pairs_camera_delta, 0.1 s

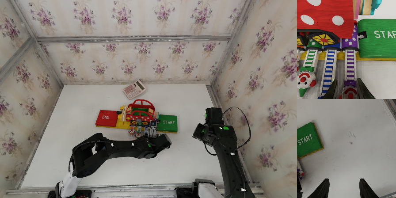R 262 182 786, 4 27 96, 87 46 -16, 50. L 19 213 914, 4 -17 98, 100 7 -3, 30. Camera 878, 1 -65 -76

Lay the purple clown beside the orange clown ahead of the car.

R: rotation rx=-0.1 ry=+0.0 rz=+0.0 grip=+1 | L: position x=+6 y=-1 z=+10 rotation rx=-0.5 ry=+1.3 rz=+0.7 grip=-1
